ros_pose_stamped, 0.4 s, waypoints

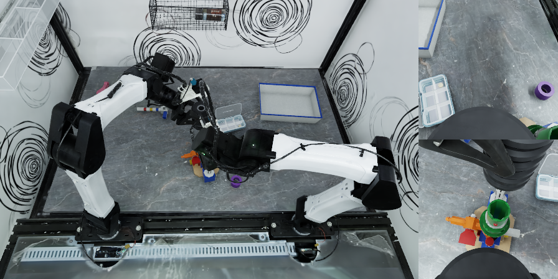R 180 -12 217, 62 27 -74, 41 -91 1, 62. L 309 15 215, -9 -83 -55, -100 9 2, 61. Camera -196 20 860, 53 -4 -85, -3 -100 3
right_pose: {position: {x: 0.1800, y: -0.0122, z: 0.2169}, orientation: {x: -0.910, y: -0.199, z: -0.356, w: 0.073}}
right_gripper: {position: 0.0616}
left_pose: {position: {x: 0.3092, y: 0.0145, z: 0.2146}, orientation: {x: 0.598, y: -0.647, z: 0.312, w: 0.354}}
left_gripper: {position: 0.0614}

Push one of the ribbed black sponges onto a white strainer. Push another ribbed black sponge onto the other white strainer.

right_pose: {position: {x: 0.1805, y: -0.0102, z: 0.2045}, orientation: {x: -0.909, y: -0.198, z: -0.358, w: 0.077}}
right_gripper: {position: 0.0556}
left_pose: {position: {x: 0.3087, y: 0.0152, z: 0.1964}, orientation: {x: 0.603, y: -0.644, z: 0.309, w: 0.354}}
left_gripper: {position: 0.0562}
